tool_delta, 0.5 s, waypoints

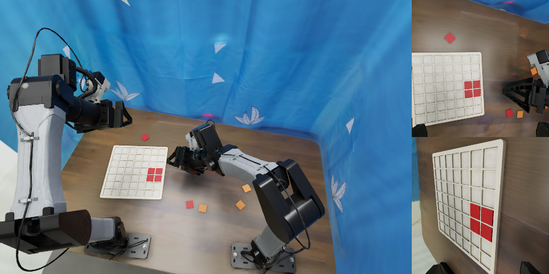R -85 748 372, -73 67 16, 68 73 3, 66. L -240 533 392, 31 86 40, 95 -31 -6, 91. Camera 836, 2 84 55, 100 -2 0

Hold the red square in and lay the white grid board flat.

R496493494505496498501 L500500500500500500501
